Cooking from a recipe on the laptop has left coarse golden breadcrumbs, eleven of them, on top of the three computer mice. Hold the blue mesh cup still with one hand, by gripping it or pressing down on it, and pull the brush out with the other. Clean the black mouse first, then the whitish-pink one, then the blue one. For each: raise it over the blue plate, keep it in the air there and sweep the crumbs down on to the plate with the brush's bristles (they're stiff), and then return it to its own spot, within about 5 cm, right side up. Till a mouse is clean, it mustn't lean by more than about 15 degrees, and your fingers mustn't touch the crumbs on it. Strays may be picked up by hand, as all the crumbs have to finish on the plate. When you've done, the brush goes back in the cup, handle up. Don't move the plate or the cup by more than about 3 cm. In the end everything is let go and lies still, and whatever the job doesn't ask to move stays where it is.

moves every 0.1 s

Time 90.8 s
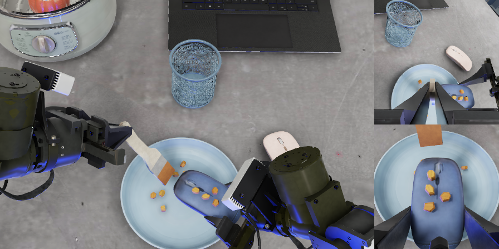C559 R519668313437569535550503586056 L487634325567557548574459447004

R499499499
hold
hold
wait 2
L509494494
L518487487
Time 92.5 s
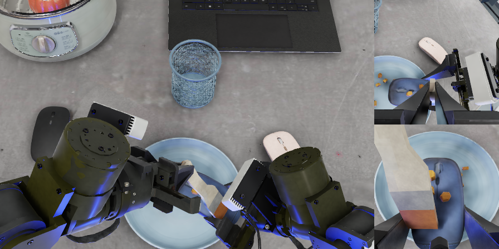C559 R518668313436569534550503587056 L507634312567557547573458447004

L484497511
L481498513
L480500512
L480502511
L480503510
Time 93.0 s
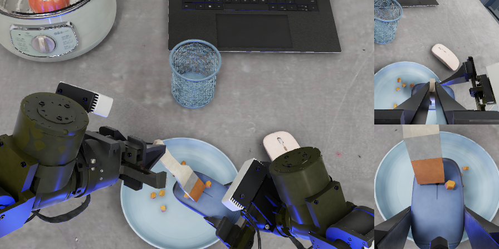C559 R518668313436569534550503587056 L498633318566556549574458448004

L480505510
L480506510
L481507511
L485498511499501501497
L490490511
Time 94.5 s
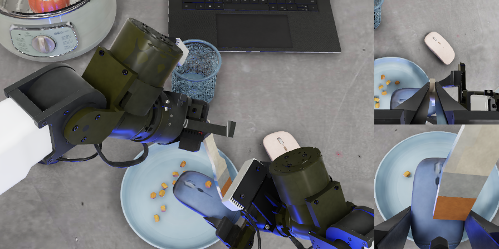C559 R518668313436569534550503587056 L513632324558576531579457457004

L490510506
L482502513
L477500516
L478502513
L480504511
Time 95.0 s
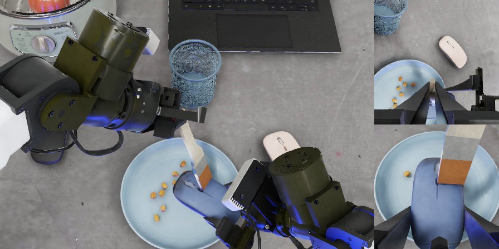C559 R518668313436569534550503587056 L504634330557576532581457459004

L481505510
L488505506
L489505504
L489505505
L488505506
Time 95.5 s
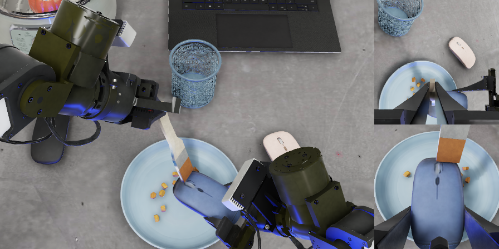C559 R518668313436569534550503587056 L498635333556576532581457459004

L492504504
L491497504
L488491505
L491493503
L496499500
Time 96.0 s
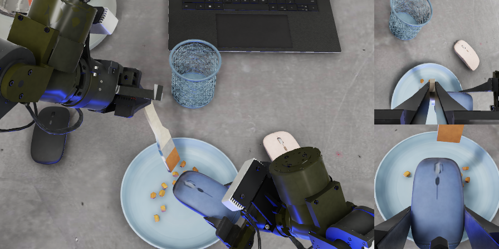C559 R518668313436569534550503587056 L493633336556576533581458459004

L500502498
hold
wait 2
R508500508500504500490 L500496510500498499497
R516500515500508500490 L500491520501495498497
R523499521500512500490 L499486530502492496497
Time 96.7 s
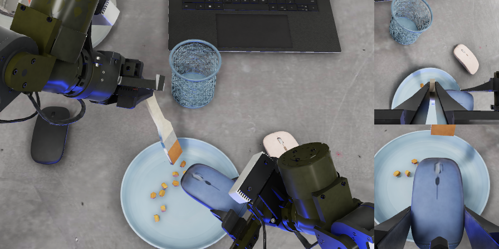C559 R522668316438569538555503583056 L494631340557575534581457460004

R526500524500513499490 L499485535502490496497
R526500524499514499490 L499485536502489496497
R527501524499514499490 L499489537502488496497
R527501524499514500490 L499491539503488495497
R528501525499515500490 L499493541503488495497
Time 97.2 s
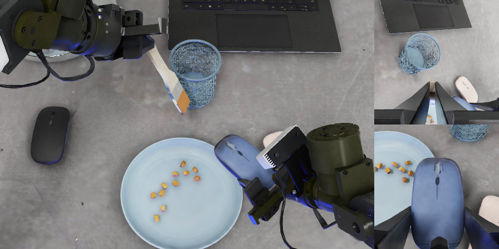C559 R534668328448569550572503569056 L494626357555570545583452472004

R518500516500510500490 L499495527502492497497
R519500517500510500490 L499498527502491497497
R524500521499513500490 L499499534502490496497
R528500525500515499490 L499500538503489495497
R528500525500515499490 L498500530502490496497
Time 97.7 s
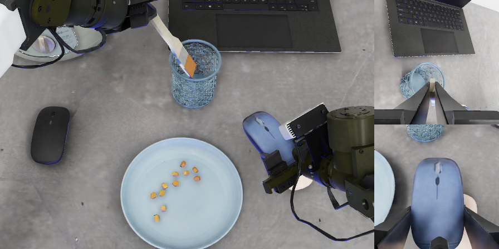C559 R544667337458570558583503556056 L494626370554566553583448480004

R530501526499515500490 L499499523502492497497
R529500525499515500490 L499498520502493498497
R529501524500516500490 L499500513501496499497
R529500525500516500490 L498499506501497499497
R529501525499515499490 L498499503
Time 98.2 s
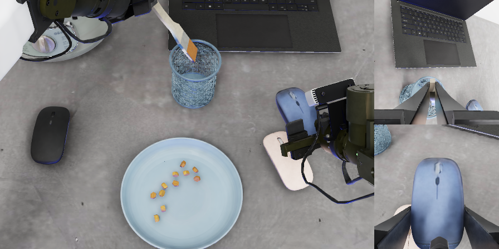C559 R558667351474570566594504534056 L494627377551564558583447485004

R530501525499515499490 L499498503
R531503524499516500490 L499498503
R529504521499516500490 L498498503
R526512519499517500490 L499499502
R524521519499518499490
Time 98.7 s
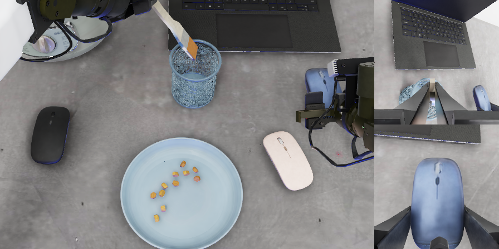C559 R570670362490571570599504511056 L494626377551563559583446485004

R518519512499514499490
R512517507500510500490
R507519505501509500490
R505520502500507499490
R504517499500504499490
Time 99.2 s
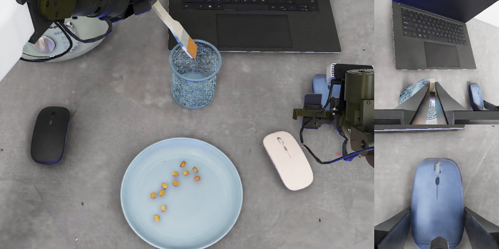C559 R573679365499571570600504498056 L494626377551563559583446486004

R503509499
R503505499
R503503499499502499525
R503504498499502499525
R503504497499502499517
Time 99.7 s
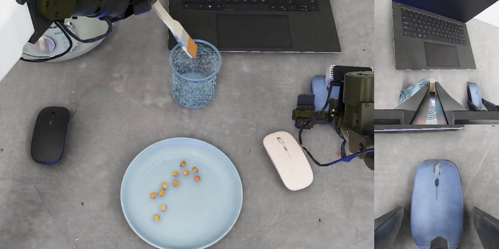C559 R573679366499570572600504497078 L494626377551563559583446486004

R502504497
R501505497
R501504497
R501503498
R500491495
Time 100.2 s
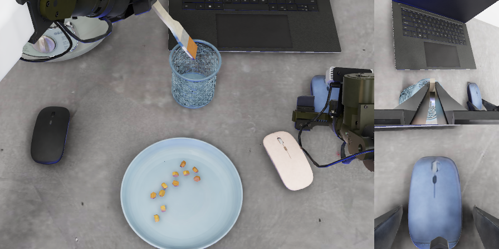C559 R574680365501571571600503496079 L494626377551563559583446486004

R500481491
R499474490
R499478490
R499482490
R500485493
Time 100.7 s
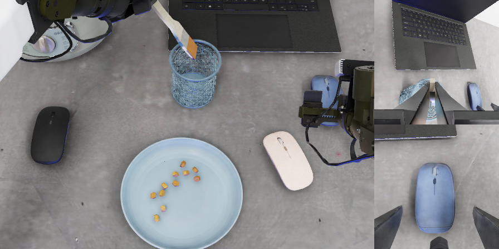C559 R574670361501571571600503496079 L494626377551563559583446486004

R499487495
R499489497
R499490498
R500490498
R500490498
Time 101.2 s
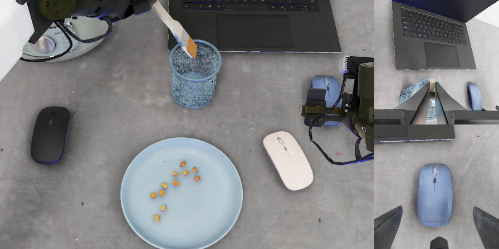C559 R574666359501571570600503496079 L494626377551563559583446486004

R500490499
R500491499
R500494500
R499496501
R500497501
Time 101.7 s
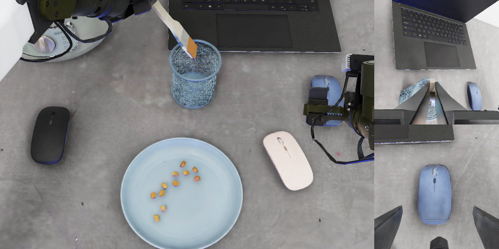C559 R574664358501571570600503496079 L494626377551563559583446486004

R500496502
R500496502
R500497502
R500498501
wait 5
L502509500
L505518499
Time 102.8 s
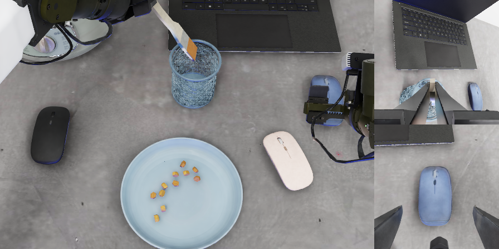C559 R573663359501571571600503496079 L494629377551563559583446486004

L508528499
L511530499
L512529499
L511530500
L510528500
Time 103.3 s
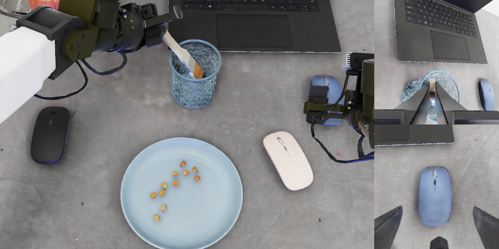C559 R573663359501571571600503496079 L498644376550563559583447486004

L510526500
L508518501
L506514501
L504511501
L504512500
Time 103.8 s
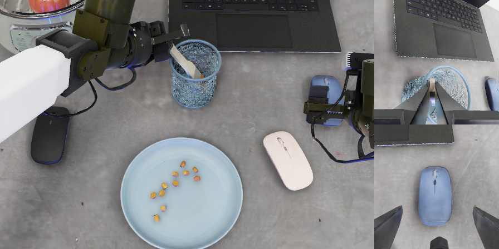C559 R573663359501571571600503496079 L500651376550563559583446486004

L504509499
L503504499
L501501500500500500525
L501501500500500500525
L501502500500500501517
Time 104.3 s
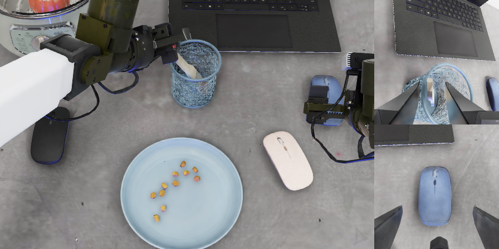C559 R573663359501571571600503496079 L501653376550563559583446486027

L501502500
hold
hold
hold
L494493497
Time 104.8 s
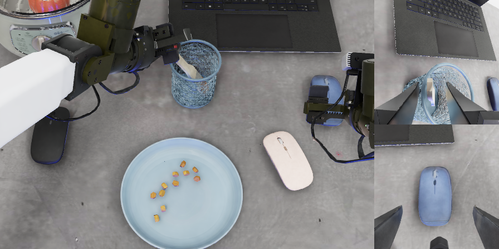C559 R573663359501571571600503496079 L501653376550563559583447486028

L489485494
L482473491
L477467490
L480473490
L485481491
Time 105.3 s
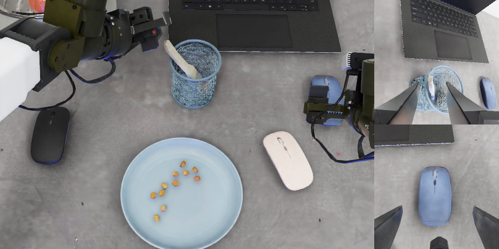C559 R573663359501571571600503496079 L493640373549563561584447487028

L492493495
L497498497
hold
hold
hold
hold
